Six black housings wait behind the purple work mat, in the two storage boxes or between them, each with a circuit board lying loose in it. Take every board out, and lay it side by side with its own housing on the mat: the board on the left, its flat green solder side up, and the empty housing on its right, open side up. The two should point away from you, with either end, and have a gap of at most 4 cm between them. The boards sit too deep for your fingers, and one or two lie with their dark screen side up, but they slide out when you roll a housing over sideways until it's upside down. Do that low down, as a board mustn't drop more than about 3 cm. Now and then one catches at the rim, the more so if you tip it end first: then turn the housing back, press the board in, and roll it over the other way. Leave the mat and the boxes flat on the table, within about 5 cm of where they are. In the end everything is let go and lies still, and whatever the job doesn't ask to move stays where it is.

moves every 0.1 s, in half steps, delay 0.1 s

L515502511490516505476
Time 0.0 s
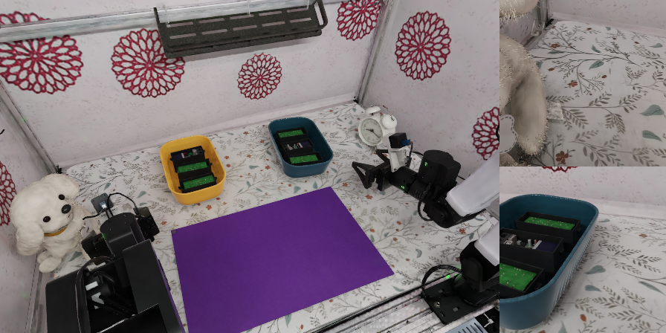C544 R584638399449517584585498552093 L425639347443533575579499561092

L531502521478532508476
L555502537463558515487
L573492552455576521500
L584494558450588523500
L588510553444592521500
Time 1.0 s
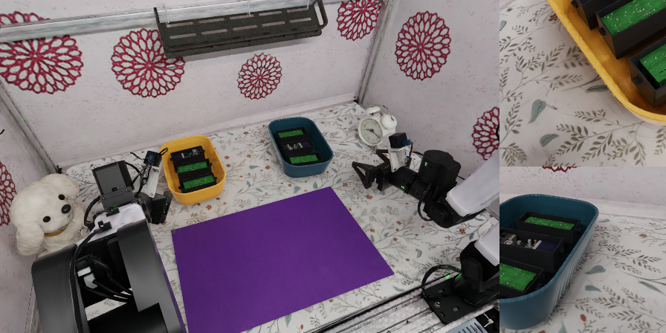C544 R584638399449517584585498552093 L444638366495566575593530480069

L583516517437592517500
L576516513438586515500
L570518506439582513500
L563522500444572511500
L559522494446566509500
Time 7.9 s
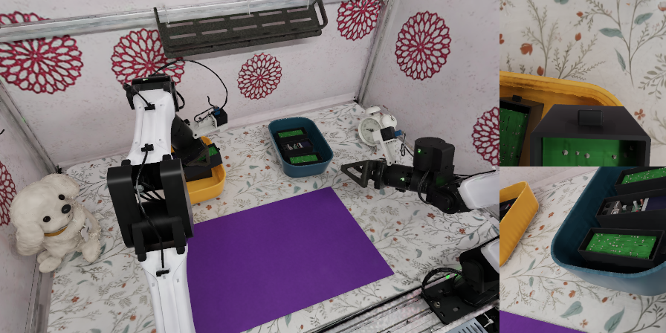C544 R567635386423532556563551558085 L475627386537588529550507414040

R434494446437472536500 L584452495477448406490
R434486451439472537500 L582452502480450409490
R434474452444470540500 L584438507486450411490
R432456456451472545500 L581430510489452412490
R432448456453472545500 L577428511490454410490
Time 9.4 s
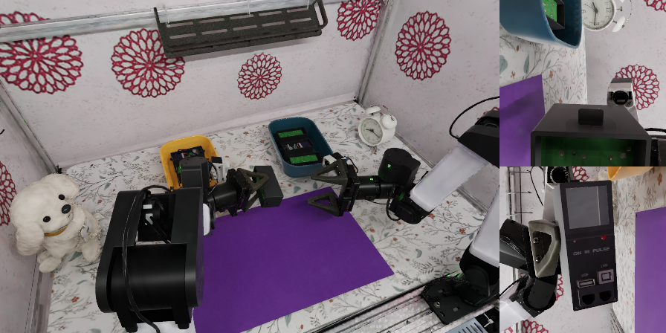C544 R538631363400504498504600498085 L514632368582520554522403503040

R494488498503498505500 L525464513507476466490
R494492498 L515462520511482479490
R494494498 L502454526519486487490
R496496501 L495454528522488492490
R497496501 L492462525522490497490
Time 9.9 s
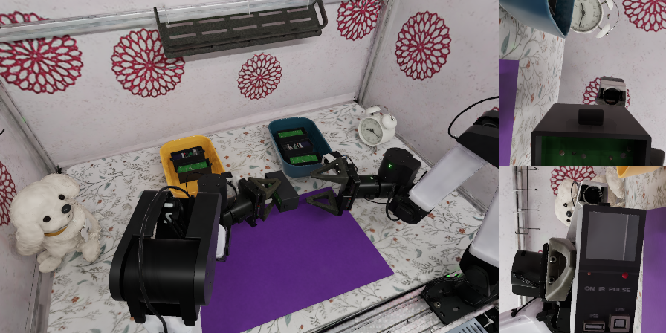C544 R538629363400501497501600498085 L521632366580512559506401513040

L492468523520492498490
L493470521520492498490
L493470521519492500490
L494472519519494500490
L496474513517496499490
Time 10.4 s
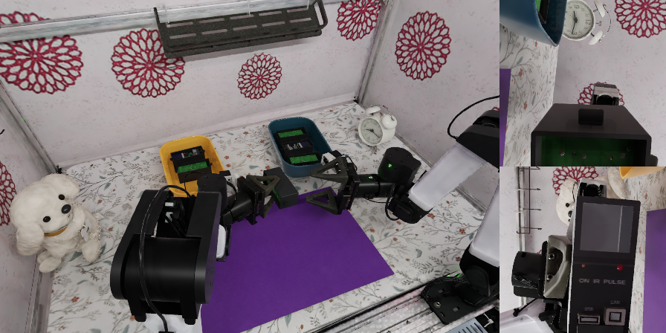C544 R537628363400501497501600499085 L520631367578510561504401511040

L498476512515498501490
L499480508511500499490
L500484506506500500490
L499492502
hold
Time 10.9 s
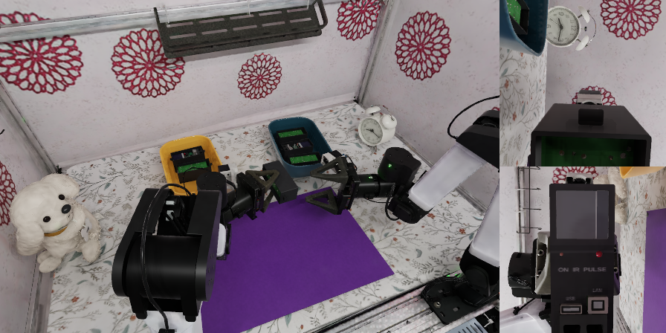C544 R537628363400501497501600499085 L520628369577506563504400504040

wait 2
R480510510497504497500
R460520518494508494500
R433520518494508494500
R423518516494508494500
R438508509497506497500
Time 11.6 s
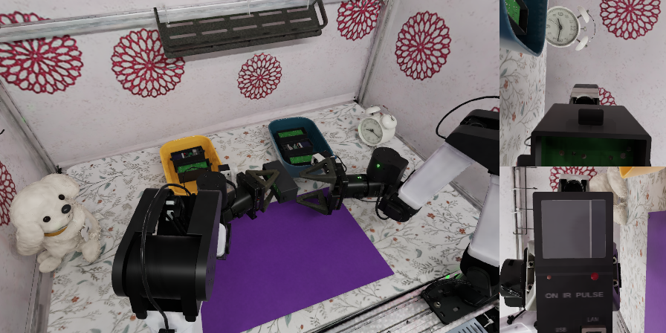C544 R530629363400501495501600498085 L520628369577506563504400504040

R461502504499504497500
R485504506497504497460
R496508507497504497460
R499508508497504497460
R501510509497504497460
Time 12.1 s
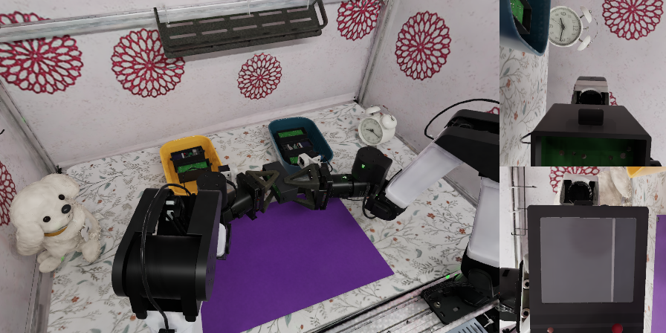C544 R523629363400501494501600499043 L520629369577507563504400505040

R502510507497504495460 L500496500
R502510507497504495460 L500496500
R502510507497504495460 L500494500
R503504505499504497490 L500496500
R505500504500504500490 L501496498
R505500504 L501496498502500501529
R505500504 L501496498502500501529
R503500503 L501496498502500501525
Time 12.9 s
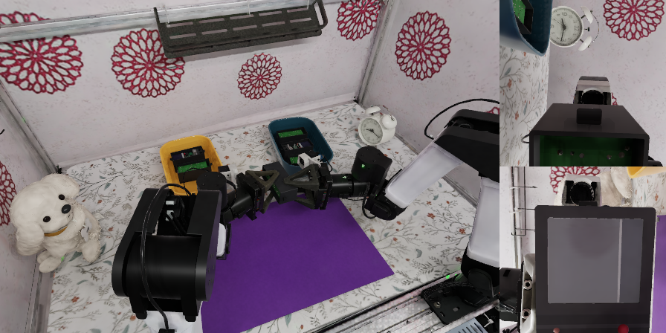C544 R523629363400502495502600498041 L520628369577506563504400505055

R503490499
R503486497504500506490 L500506500
R503486497505500504490 L500506500
R503488497505500504490 L500506500
R503488497505500504490 L488496479501506503500
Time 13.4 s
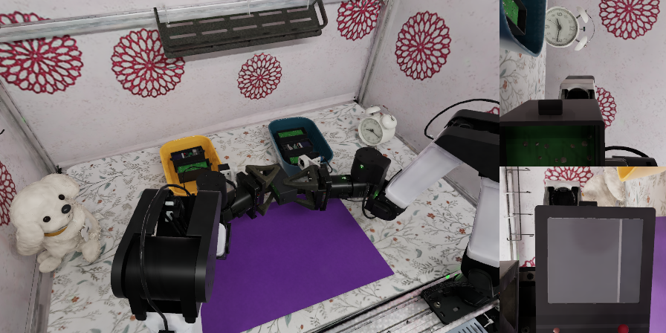C544 R523630363400503496503600497041 L520627369577505563504400503068

R503488499505500504490 L474486459505510504500
R521500494507498498490 L437504430496502513500
R541518491510496489490 L408524410486492523500
R575566498512500470490 L411554388471478547500
R597596505517502457490 L429590373459470566500
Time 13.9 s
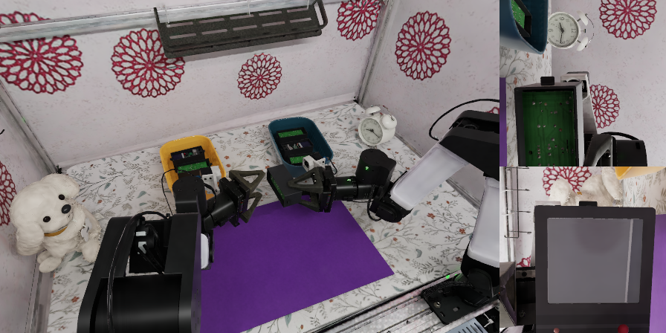C544 R527632362400505497505600500041 L508624360574510566512401501068

R587624512523504438490 L469588391461474561500
R568642512525504424490 L490584416465480547500
R529616501522500427490 L501584448466488531500
R509586499518498434490 L501580465468492519500
R494548494516496446490 L497566478473494510500
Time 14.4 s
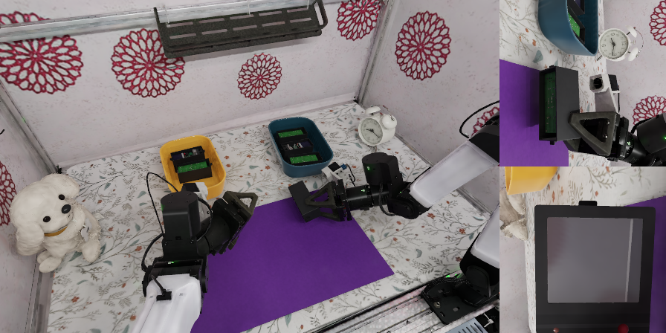C544 R540652365409541506542590510041 L503625344559533574540409509068

R491524495515496456490 L499554485479496506500
R497516497512498458490 L500542487484498503500
R501512498510500459490 L501536490487498502500
R503508497510500457490 L501534490487500502500
R506506496508500456490 L501534490487500500500
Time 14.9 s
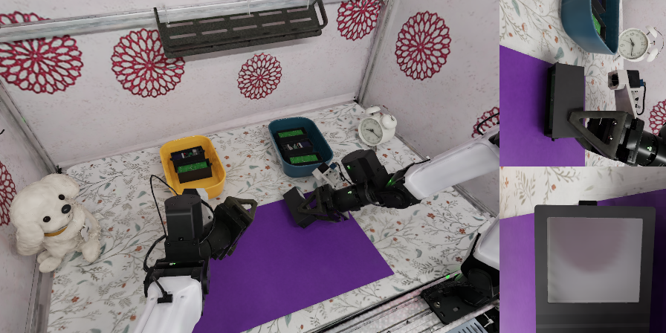C544 R537655365422562510563575520041 L502629343556538574543411514068

R510508495508502450490 L501530490487500500500
R514510496510502446490 L500522494490500499500
R521518494511502436490 L501512498494500500500
R525528494512502426490 L500504500
R523528493515504418490
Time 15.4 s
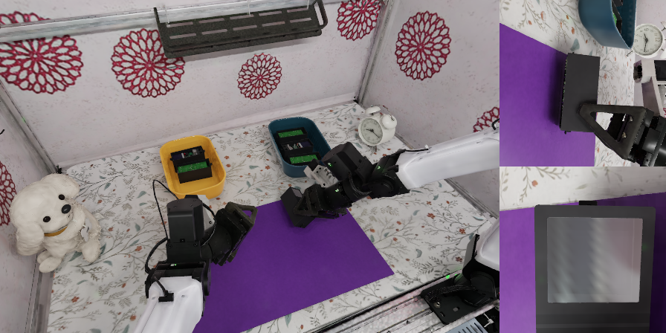C544 R535654364442580517581553526041 L503633342556543571543412519068

R526526492516504415490
R522516491517504419490 L501496503
R518508489517504425490 L499496502
R514506490515504437490
R511504491511504449490 L499496502
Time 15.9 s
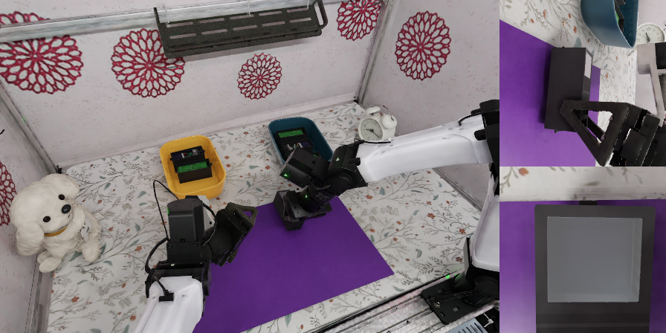C544 R529655362476593527593515533041 L503633342556543571543412519068

R513502494507504466490
R510498495503504478490
R516500497501506485490
R513502498500506487490
R513494500499506489490
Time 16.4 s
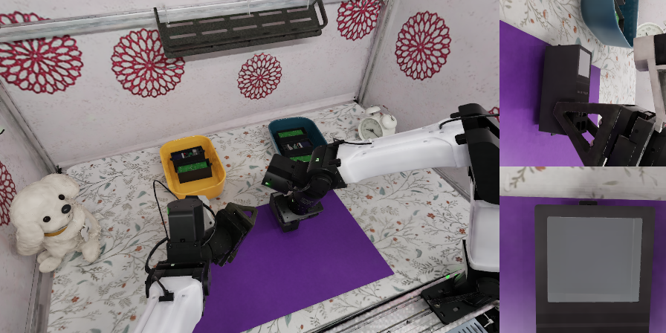C544 R526654361486594531594502535041 L503633342556543571543412519068

R508484501500506494490
R508486501500506494490
R511490499500506494490
R513492500501506492490
R513494500500506494490
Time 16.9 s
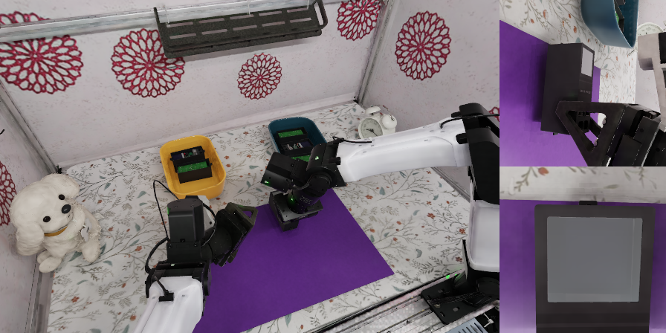C544 R526653361486594531594502535041 L503633342556543571543412519068

R511492499500506494490
R511494499500506494490
R511494499500504494490
R509498499500502494490
R509502499
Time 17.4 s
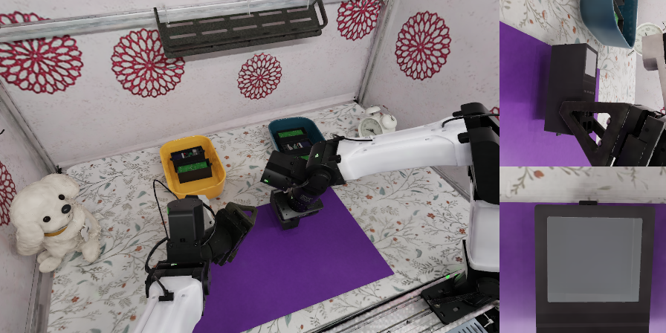C544 R527652361487594531594501533041 L503633342556543571543412519068

R504504499
R503504499
R500504500
R497504501
R497504501
R497504501
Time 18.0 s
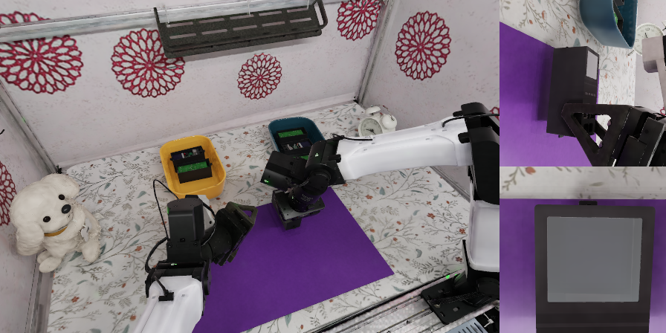C544 R527652361489594531594500533041 L503633342556543571543412519068

hold
hold
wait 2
R484496499495496521490
R466494499492494542490
R468482495484490566490
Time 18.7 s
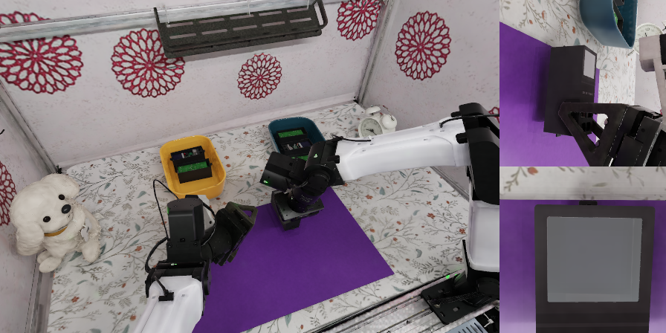C544 R527653360487594531594502533041 L503633342556543571543412519068

R471458499478488583490
R475440506478488598490
R475436506476486604490
R478446503476484604490
R478446501478482604490
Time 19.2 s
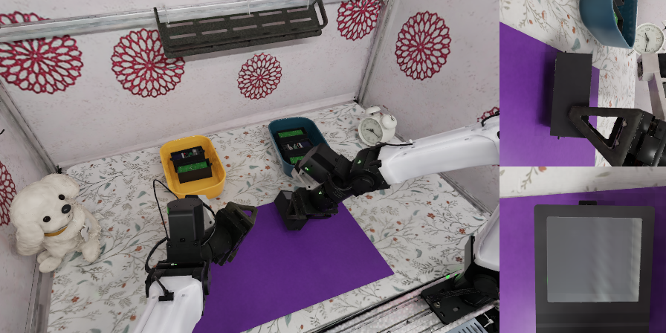C544 R532654361451585517585544529041 L503633342556543571543412519068

R485456499477484600490
R494466498475486593490
R503468497478490577490
R509472499481494563490
R511478497486496542490
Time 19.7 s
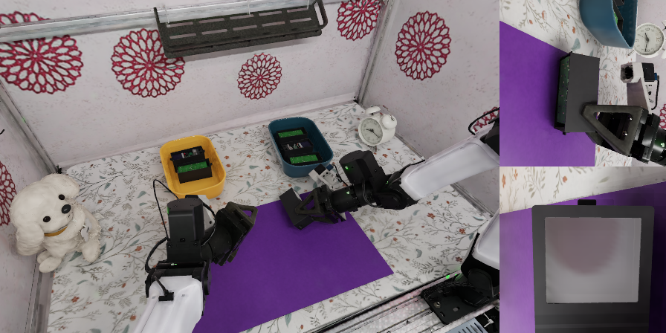C544 R536655364417555505555581518041 L503633342556543571543412519068

R517486499490500524490
R510486501500500506490
R506488500506500496490
R505498497510500482490
R508508496511500472490
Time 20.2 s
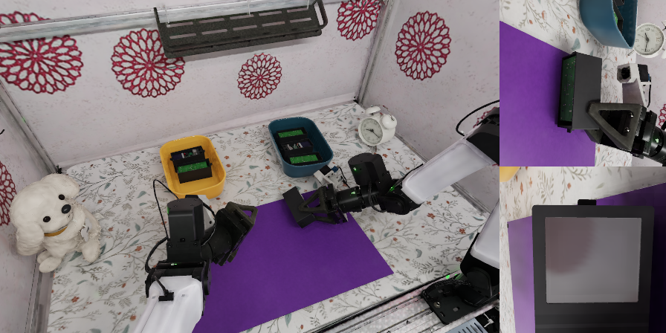C544 R537655365413550505550586513041 L503633342556543571543412519068

R508512496514500465490
R510514495513500460490
R511512491514500458490
R514512490512500458490
R518510491511500453490
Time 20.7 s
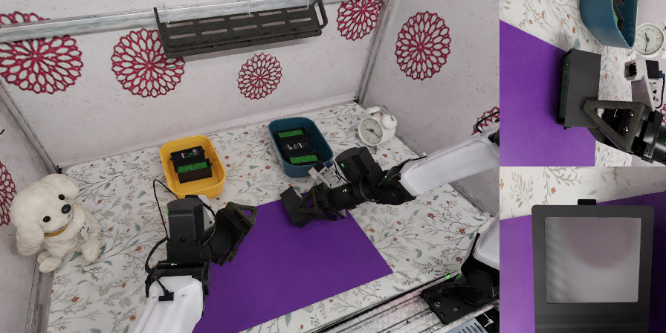C544 R536655365425565511566573519041 L503633342556543571543412519068

R522512491513500449490
R529522489515500437490
R535534489513498429490
R529532489516498421490
R532530487518498415490
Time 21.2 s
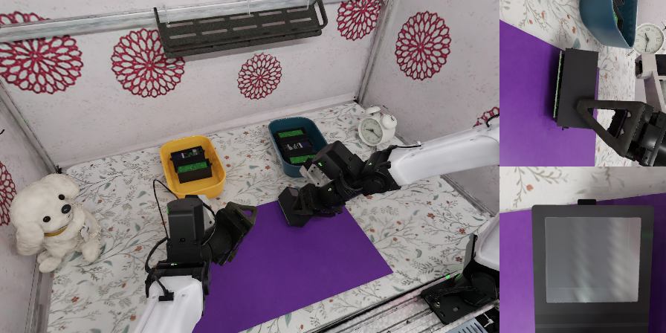C544 R533655364449584518585546525041 L503633342556543571543412519068

R528522486519498420490
R524516485519498426490
R516510484513498441490
R506506483511498455490
R501502484504498474490
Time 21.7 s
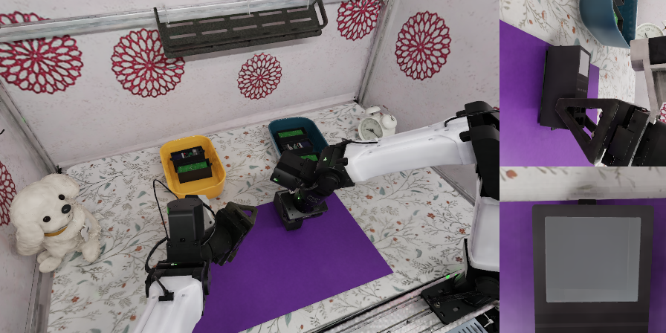C544 R529656363485594530595505532041 L503633342556543571543412519068

R494498485502498488490
R501500490
R502502494
R504490495497502501490
R501478496497502503490
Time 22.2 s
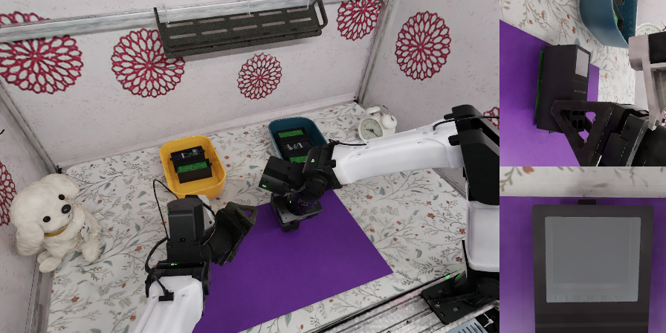C544 R527655361490594533594498533041 L503633342556543571543412519068

R501478496
R501482496
R504486495
R504488495
R504488495
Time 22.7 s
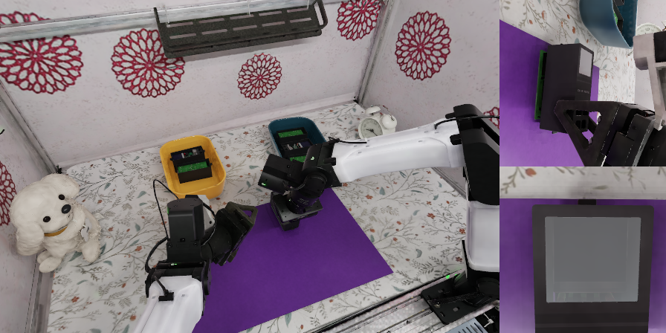C544 R527653361490594532594498533041 L503633342556543571543412519068

R504488495
R504490495
R502490494
R502494494
R501500496
R501504496
R501504498
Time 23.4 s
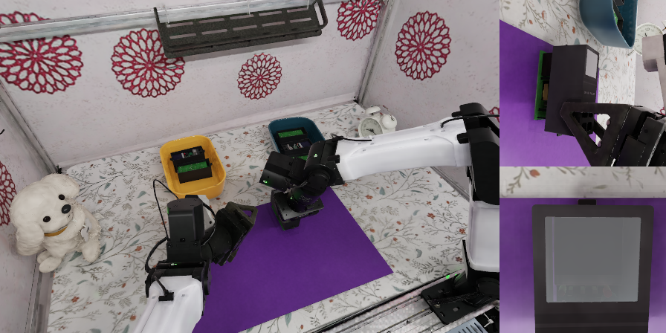C544 R527652361489594532594500533041 L503633342556543571543412519068

R501504498
R503504499
R501504498
R501504498
R501504498
R501504498
R503504499
R500492500501498503490
R497478501502500507490
R489460503504498514490
R482446504506498521490
R467408504505496542490
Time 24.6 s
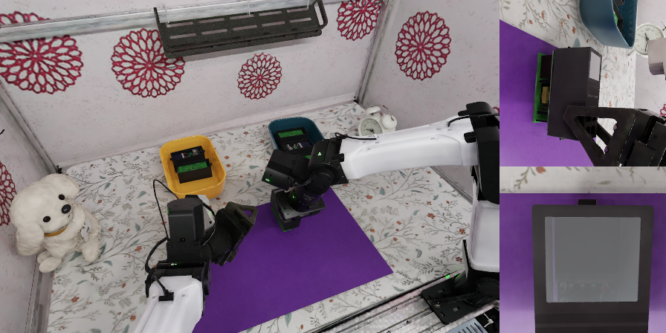C544 R527649360486594531594503533041 L503633342556543571543412519068

R453376503502494562490
R446374503491492583490
R441388506482488597490
R451422507473486599490 L504494512505500491516
R450440504469484597490 L507488523510500482516
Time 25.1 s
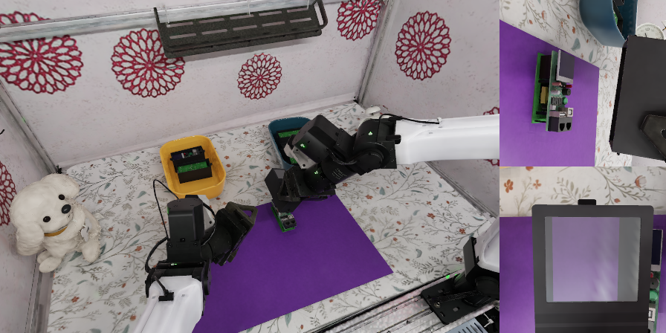C544 R524631358448582524584543534041 L503632342556542571543412518072

R453440503469482599490 L513480536515500469509
R454430506470482602490 L520476542518500460500
R460432507470484602490 L524476542520502454500
R463436511470484602490 L524468542522502453500
R473436512473488599490 L523464539522502453500
